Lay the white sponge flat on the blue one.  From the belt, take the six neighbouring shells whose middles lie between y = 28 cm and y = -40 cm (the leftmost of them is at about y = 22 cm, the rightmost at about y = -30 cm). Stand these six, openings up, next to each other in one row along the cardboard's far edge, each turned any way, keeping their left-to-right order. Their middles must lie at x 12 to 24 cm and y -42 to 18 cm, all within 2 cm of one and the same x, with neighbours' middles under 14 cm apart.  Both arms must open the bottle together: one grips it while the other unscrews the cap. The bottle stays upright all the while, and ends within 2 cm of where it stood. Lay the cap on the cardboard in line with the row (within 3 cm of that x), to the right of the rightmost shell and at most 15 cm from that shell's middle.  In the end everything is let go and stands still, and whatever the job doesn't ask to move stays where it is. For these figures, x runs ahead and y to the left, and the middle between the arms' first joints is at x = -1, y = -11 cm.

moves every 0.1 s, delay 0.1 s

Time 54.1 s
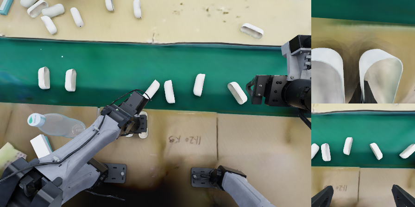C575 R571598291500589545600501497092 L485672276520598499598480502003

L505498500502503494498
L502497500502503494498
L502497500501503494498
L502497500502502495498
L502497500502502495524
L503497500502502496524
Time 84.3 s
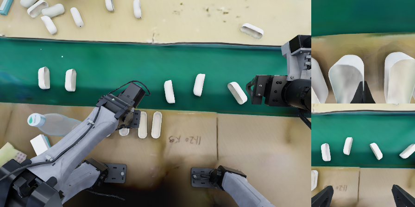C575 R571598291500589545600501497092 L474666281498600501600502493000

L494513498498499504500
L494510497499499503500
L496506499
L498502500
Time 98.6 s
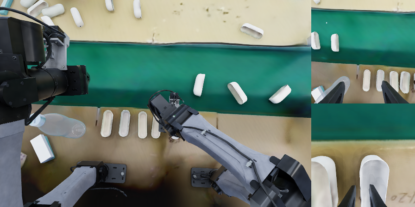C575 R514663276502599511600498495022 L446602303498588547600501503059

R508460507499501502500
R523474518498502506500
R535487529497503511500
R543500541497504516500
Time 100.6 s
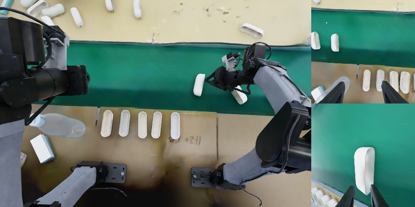C575 R555659323448582523580556478027 L446602303498588547600501503059

R499501501500499504500
hold
hold
hold
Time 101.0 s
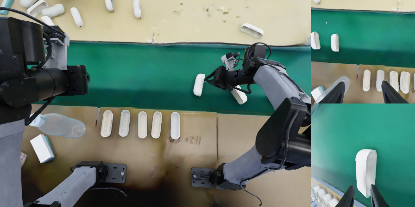C575 R555660324445580523578559480027 L446602303498588547600501503059

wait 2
R497505499
R495509498
R489516499
R485523499
R482527499
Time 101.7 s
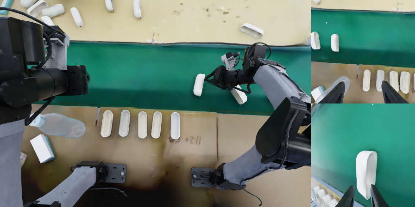C575 R554661324445580524578560480027 L446602303498588547600501503059

R481527499
R487519500
R492512500
R496508499
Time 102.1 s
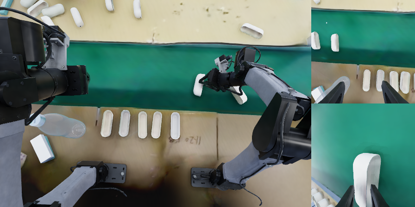C575 R550666325444579523577560480027 L446602303498588547600501503059

R496507497
R496508496
R495508495
R496506496498501499474
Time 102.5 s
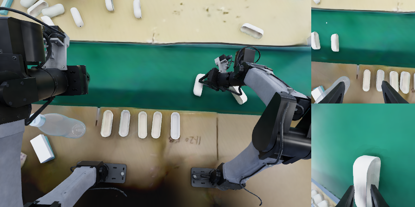C575 R550667325444579524577561480027 L446602303498588547600501503059

R498504498499501498474
R503504498499501496489
R508506496498502496500
R508505497498502496500
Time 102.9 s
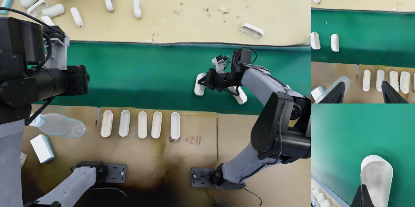C575 R547667325442578524576563481000 L446602303498588547600501503059

R507505497499501496500
R506497496499501496500
R506489496499501496500
R506473496499501496500
R507456498499501496500
R506449499500501497500
R503444503503500499500
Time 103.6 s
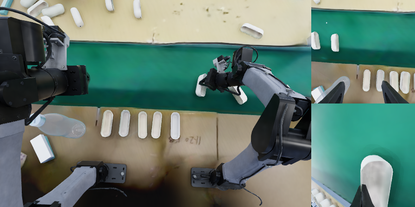C575 R548665324445581521577559478000 L446602303498588547600501503059

R501455502504500500500
R500468499
R500477499
R500478501
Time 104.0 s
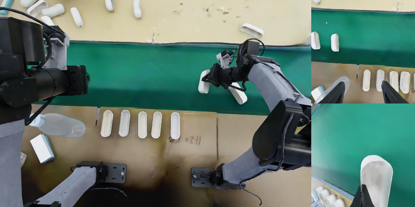C575 R549658324446581521578558478000 L446602303498588547600501503059

R499477502504500501500
R499477503504500501500
R499478504504500501500
R500483505504500501500
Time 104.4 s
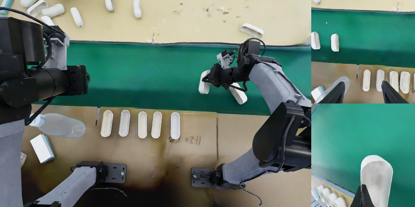C575 R549655324446581521578558478000 L446602303498588547600501504059

R499491502
R498499499
R498501499
R498501500
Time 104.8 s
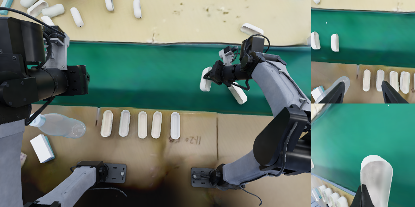C575 R549652325446581524579558479000 L446602303498588547600501504059

R498501500
hold
hold
hold
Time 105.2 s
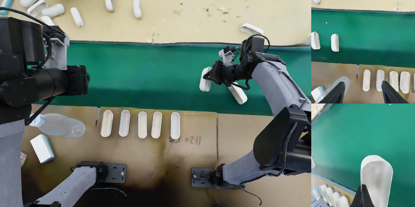C575 R549652325446580524578559479000 L446602303498588547600501504059

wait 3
R500502499
R500502499
R500502499
R500502499
R500502499
R500502499
R498502491499499497500
R495502482499498494500
R490501459498496485500
R485497443499494477500
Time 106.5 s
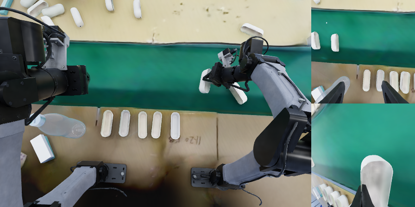C575 R548653321446582521579558478000 L446602303498588547600501504059

R481492432500492470500
R484493429500492467500
R490499426498494465500
R495504424496496463500
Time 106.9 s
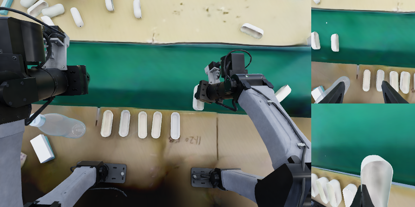C575 R536650300464592516592537490000 L446602303498588547600501504059

R500510432496498465500
R505513440497500467500
R513523462499503475500
R517529479501505481500
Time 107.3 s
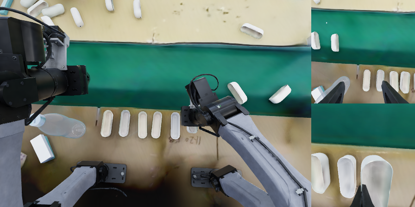C575 R528653278489599508599511500000 L446602303498588547600501504059

R518529494503506487500
R513526504505505491500
R507520510506503494500
R505517510506501495500
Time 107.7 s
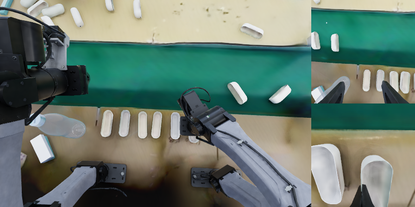C575 R531661272499600505600501496000 L446602303498588547600501504059

R505512509505500495500
R505509508504500495500
R506507507504500495500
R506506505503500494500
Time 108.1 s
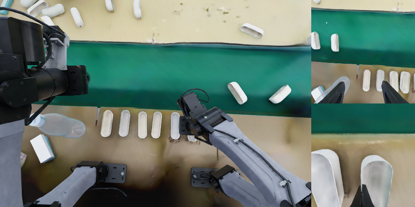C575 R531663273498600507600502495000 L446602303498588547600501504059

R507506504503500494500
R507505504503500494500
R507505504503500494500
R507504503502500495500
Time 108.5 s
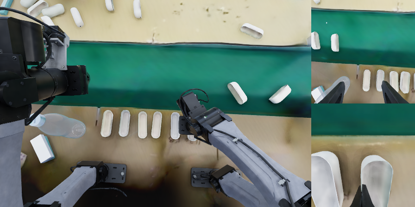C575 R531664273500600508600501495000 L446602303498588547600501504059

R505503502501500497500
R503501502
hold
hold
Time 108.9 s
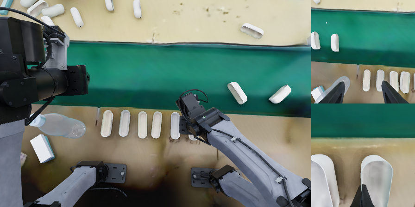C575 R533665274503600509600497495000 L446602303498588547600501504059

hold
hold
R500500499500500500522 L495498497501499500500
R500500499500500500522 L490496495
R500496499500500500515 L478492487502496502500
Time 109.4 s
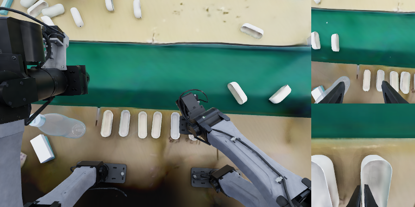C575 R533665274503600509600497495014 L445602303497588547600501505059

R500493500 L470487480504496503500
R500482500 L472484465504493502500
R499471501 L478483454503492500500
R494459501502498502500 L495489445502489497500
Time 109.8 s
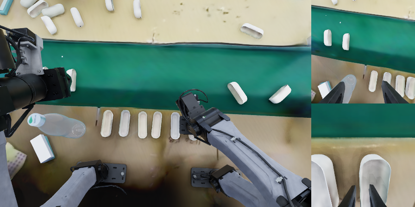C575 R533664274504600509600497495022 L434597298490585552599502517059

R490451501505497504500 L506496441501486494500
R478455498508491509510 L504507444503486496500
R468461495511486512510 L495518447505484498500
R453470495515480518516 L480525457506488502500
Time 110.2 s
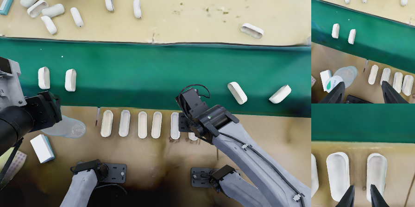C575 R529653276499599516600501500029 L432594281485581557596498530059

R440475498519475523511 L471523468509494506500
R431479501522472527517 L475513485510502508500
R426481503524470529512 L485506501509512509500
R421477506525469532517 L499497512507519508500
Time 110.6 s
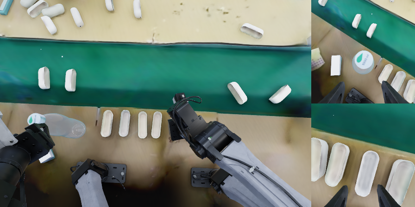C575 R516650273479593529596514524050 L421603266469578555585497552059

R417472508527469534511 L504494513506517507500
R414466508529468536517 L506493511504513505500
R412461507531467537512 L504495509503509504500
R411460506531466537516 L503496506502506502500
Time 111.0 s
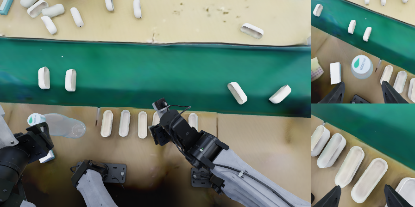C575 R497650274449578536580527553071 L421603268473574561591499542059

R411458505531466538511 L502497505502505502500
R409456500532465539512 L502498504502504501500
R408452495533465541507 L501498503501503501500
R407452488534464541505 L501499502
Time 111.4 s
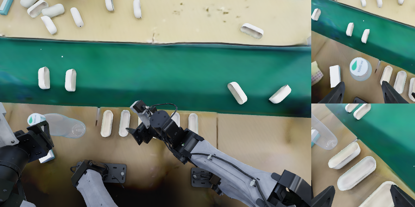C575 R476652276423556531554530579089 L422602269474572564593499538059

R406449483534465542500
R411442484533468542500
R420437483532471541500
R444441484527477535500
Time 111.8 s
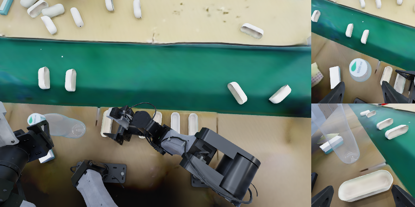C575 R451655275406530515522521595091 L422601270474572564593500537059

R461450484521482528500
R479460485515487520500
R487467487511490515500
R492473489509492511500
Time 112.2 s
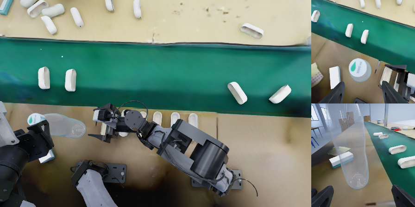C575 R439648274401509505506509599091 L422601270475572565593500537059

R493477490507494509500
R493479491507494508500
R493480492506495508500
R494482493505495507500
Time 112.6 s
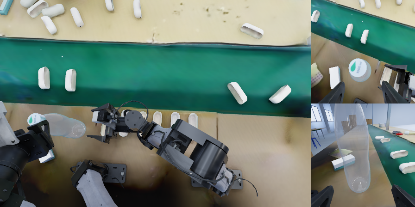C575 R439646273400506503503506600091 L422601270475572565593500537059

R497489495503497505500
R499496497
hold
hold
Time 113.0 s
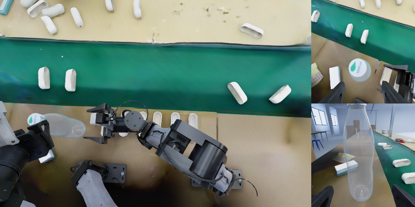C575 R437642272400500500500502600091 L422601270475572565593500537059

hold
R500502501
R500502501
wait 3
R494502500
R488504499500500499500
R477506498
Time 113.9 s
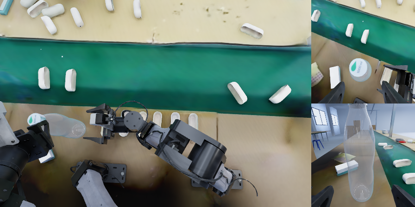C575 R437642271400500499499502600091 L422602270474572564593500537059

R471509498500499498500
R467510500
R466511502498502496500
R466508503498503496500
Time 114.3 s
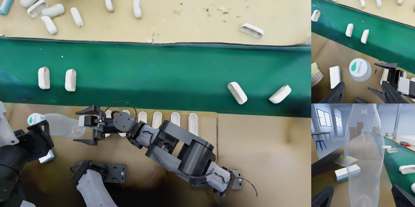C575 R427642270400498495495500600091 L422602270474572564593500537059

R466506503498503496500
R471506504498503495500
R477506506498504495500
R487509507497504494500
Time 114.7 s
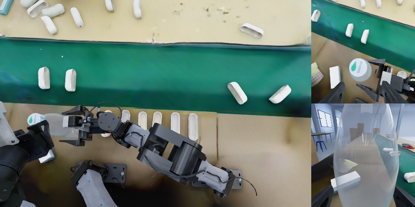C575 R416641269400497494494499600091 L422602270474572564593500537059

R494512507498504495500
R498513506498503495500
R499511505498503496500
R499509505498503496500
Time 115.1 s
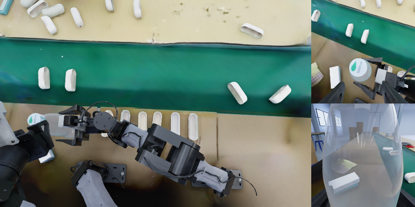C575 R414641270400498495495500600092 L422602270474572564593500537059

R499507505499503497500
R499506504499502497500
R499504502
R500502501
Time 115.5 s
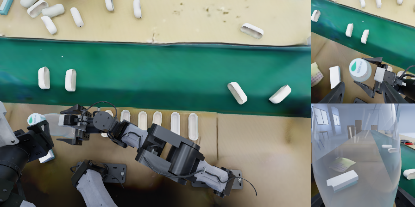C575 R414643270400501497497502600092 L422602270474572564593500537059

hold
hold
hold
hold
R500499500500500500465
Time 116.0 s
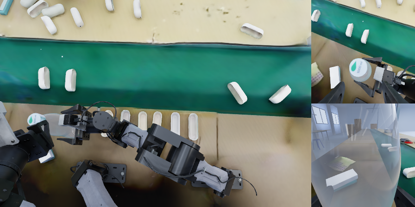C575 R414643271400502498498502600092 L422602270474572564593500537059

R500499500500500500465
R500499500500500500481
R500499500500500501490
R500499500500500500490
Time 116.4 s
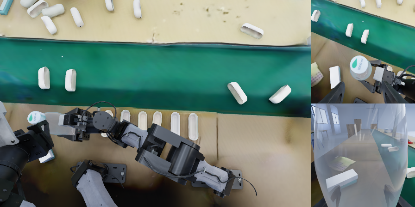C575 R414643271400502498498502600068 L422602270474572564593500537059

R500499500500500500490
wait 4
L498503503500505500500
L497506505500511500500
L495510511501522500500
L496515515501531500500
